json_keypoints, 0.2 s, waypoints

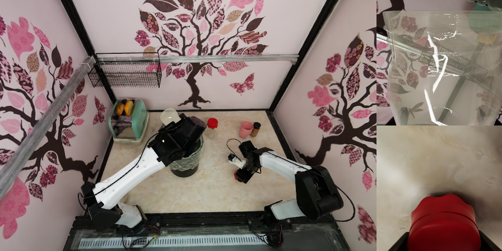R 221 -233 28, 5 5 -100, 70 -72 0, 66. L 315 132 390, 92 28 -26, -37 82 -43, 73. Camera -131 73 881, 65 -1 -76, -2 -100 0
{"right": {"points": [214.6, -239.4, 147.9, 190.9, -202.7, 28.2, 250.7, -264.2, 28.2]}, "left": {"points": [204.3, 97.7, 420.7, 297.8, 170.2, 369.9, 332.5, 93.6, 410.0]}}

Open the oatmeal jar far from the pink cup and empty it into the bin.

{"right": {"points": [209.8, -242.5, 132.7, 193.4, -227.3, 12.7, 225.4, -259.7, 12.8]}, "left": {"points": [205.5, 96.1, 416.2, 304.8, 155.6, 374.8, 325.7, 111.3, 395.6]}}
